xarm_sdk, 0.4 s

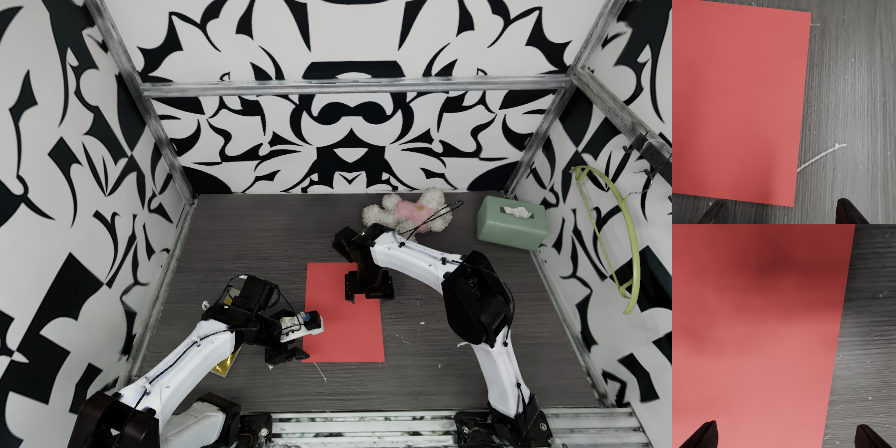R 300 -28 57, -5 -4 -100, -1 -100 4, 72. L 169 136 98, 5 -63 -77, -99 -10 1, 52. Camera -115 60 883, 63 -1 -77, -2 -100 -1
right.set_servo_cartesian([300.4, -28.2, 57.0, 177.8, 2.7, -0.7])
right.set_gripper_position(668)
left.set_servo_cartesian([168.6, 136.5, 97.7, 178.9, -39.3, -83.4])
left.set_gripper_position(486)

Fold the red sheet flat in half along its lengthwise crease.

right.set_servo_cartesian([310.6, -24.0, 11.5, 179.2, 0.7, -0.2])
right.set_gripper_position(669)
left.set_servo_cartesian([177.4, 115.7, 83.6, 180.2, -31.6, -82.2])
left.set_gripper_position(477)
